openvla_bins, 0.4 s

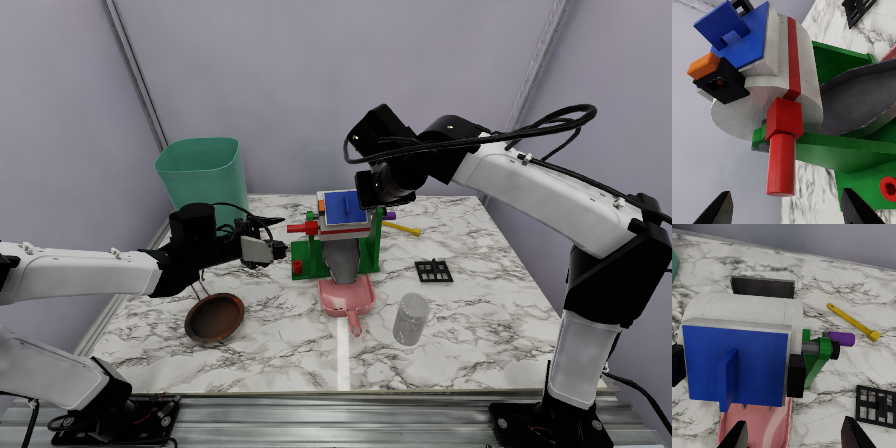R 80 -60 601, -14 8 99, 98 -14 15, 52. L -127 24 661, 78 -20 59, 6 97 25, 61. Camera 636, 1 -77 -64

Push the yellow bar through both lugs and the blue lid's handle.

208 123 146 105 100 95 141 128 128 128 128 128 128 162
